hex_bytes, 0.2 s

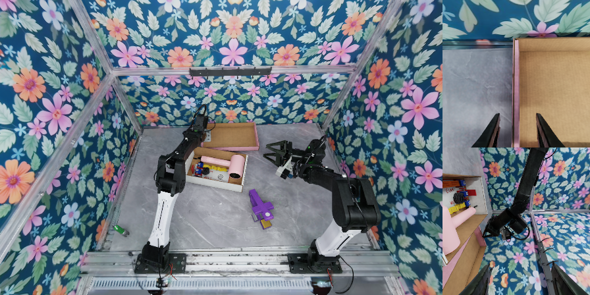R 189 673 492, -98 0 21, 0 -100 -1, 67. L -122 847 739, -1 74 67, 100 1 1, 39. Camera 910, -1 79 61, 100 2 0

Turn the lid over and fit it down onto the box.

8008008008008008004BB7FC7EB8547FD7F57E9994
